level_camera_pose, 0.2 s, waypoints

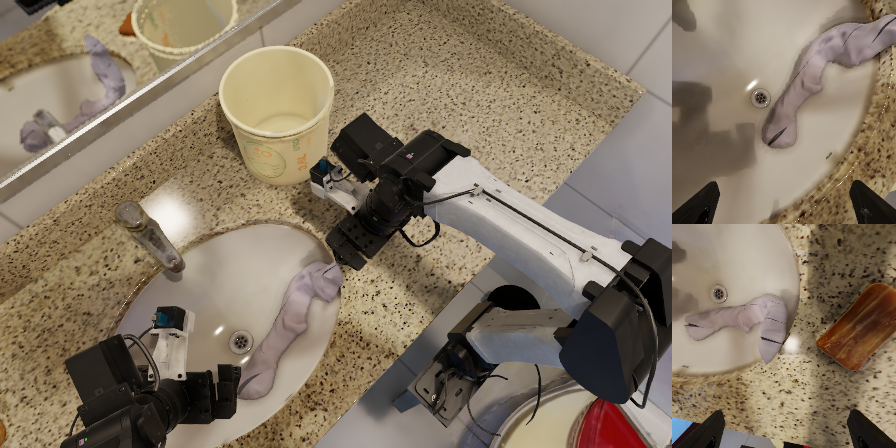R 35 666 290, -26 97 4, 64 14 76, 86. L -190 703 92, 19 88 44, 98 -20 -2, 94. Camera 796, 0 90 43, 100 0 0
R509666322474597504564514576086 L452676273519588544598480498094

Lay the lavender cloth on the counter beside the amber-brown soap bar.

R505673318481598512579508561068 L453690279532585541595473481094
